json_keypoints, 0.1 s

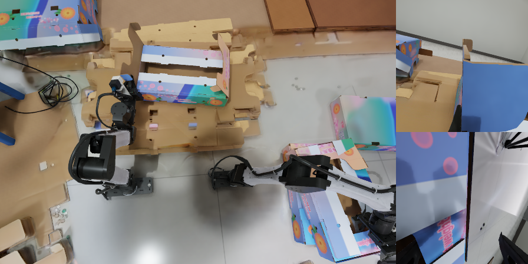R -279 -615 211, -64 -6 -76, -76 -8 64, 91. L 406 179 233, 99 -10 13, -14 -96 26, 3. Camera -151 -29 1017, 36 -6 -93, -8 -100 3
{"right": {"points": [-202.4, -608.4, 302.6, -237.1, -610.7, 174.9, -321.8, -619.5, 246.7]}, "left": {"points": [288.2, 191.3, 217.3, 404.9, 167.8, 236.4, 408.0, 189.9, 230.5]}}

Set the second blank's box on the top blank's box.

{"right": {"points": [-195.9, -606.9, 303.7, -229.9, -609.6, 175.8, -315.2, -618.6, 247.5]}, "left": {"points": [287.8, 191.5, 219.2, 405.0, 171.0, 237.9, 407.5, 190.2, 232.8]}}
